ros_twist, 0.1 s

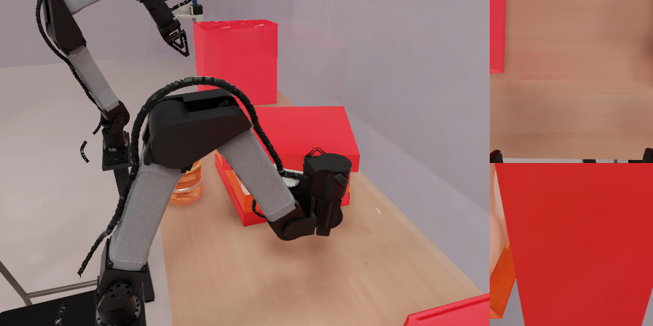R 440 -170 183, 39 92 -1, -6 3 100, 37. L 248 374 298, 46 0 -89, 0 -100 0, 92. Camera 92 -737 586, 26 80 -54, 95 -30 1

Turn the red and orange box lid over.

right_twist: {linear: {x: 0.002, y: 0.000, z: -0.018}, angular: {x: 0.00, y: 0.00, z: 0.00}}
right_gripper: {position: 0.000}
left_twist: {linear: {x: 0.000, y: 0.000, z: 0.000}, angular: {x: 0.00, y: 0.00, z: 0.00}}
left_gripper: {position: 0.093}
